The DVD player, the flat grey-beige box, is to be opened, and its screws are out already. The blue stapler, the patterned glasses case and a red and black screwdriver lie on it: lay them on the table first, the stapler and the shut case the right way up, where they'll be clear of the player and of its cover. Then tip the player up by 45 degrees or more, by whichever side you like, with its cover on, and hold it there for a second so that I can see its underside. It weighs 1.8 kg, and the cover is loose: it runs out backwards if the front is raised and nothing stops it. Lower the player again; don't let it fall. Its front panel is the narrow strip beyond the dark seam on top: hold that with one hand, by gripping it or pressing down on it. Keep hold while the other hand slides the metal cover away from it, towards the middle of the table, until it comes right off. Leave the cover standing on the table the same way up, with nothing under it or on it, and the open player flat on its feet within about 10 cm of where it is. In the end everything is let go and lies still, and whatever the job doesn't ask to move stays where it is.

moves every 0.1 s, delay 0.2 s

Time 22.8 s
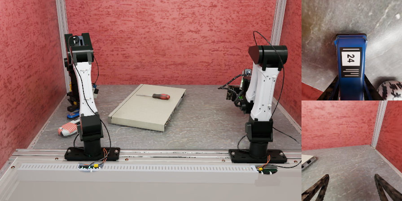C524 R606633583511512599599504489095 L417661579500600499577500436040

L501502499499500499518
L501502498
L500502498
L500502498
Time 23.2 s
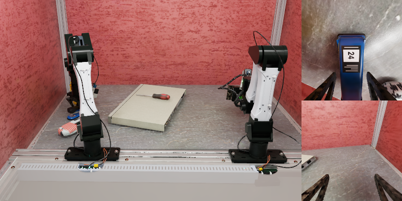C524 R606633583511512599599504489095 L417661580500600500577500436063

L500490498
L500477498
L502454500500507500500
L503435501502513501500
L521431502504522501500
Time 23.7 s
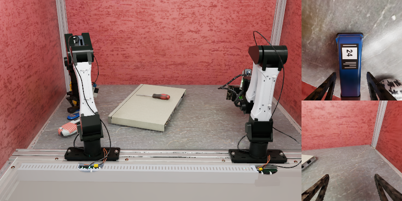C524 R606633583511512599599504489095 L417657580501600498576498436063

L538433502504528501500
L559452503503530501500
L569470505502529501500
L570483505502526501500
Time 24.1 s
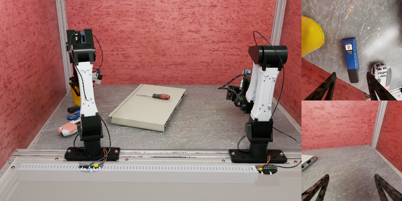C524 R606633583511512599599504489095 L423641583500600503563503423063

L567486508504524501500
L564485512506523501500
L564484516507523501500
L565485518507523501500
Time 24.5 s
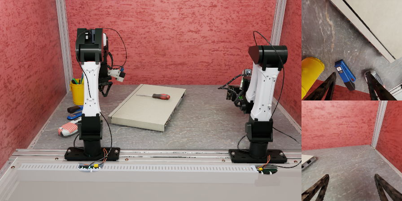C524 R606633583511512599599504489095 L448638585501600503538502407063

L565491518505522502500
L564497516503522503500
L563498515503522504500
L562496515503523504500
